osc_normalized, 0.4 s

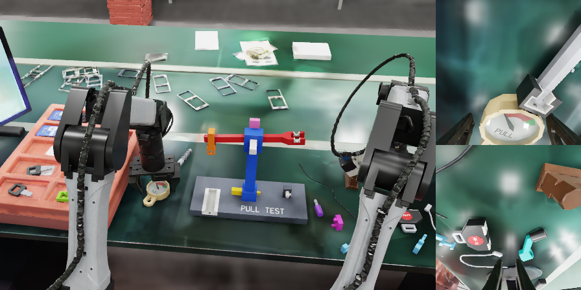R 419 -389 86, 5 -24 -97, 100 6 4, 16. L 394 179 15, 1 0 -100, 18 -98 0, 82. Camera -262 -45 730, 76 8 -64, 10 -99 0

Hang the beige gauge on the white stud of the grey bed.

[0.000, 0.000, 0.000, 0.000, 0.000, 0.000, 0.64, 0.001, 0.006, -0.003, 0.006, -0.004, 0.001, 0.14]
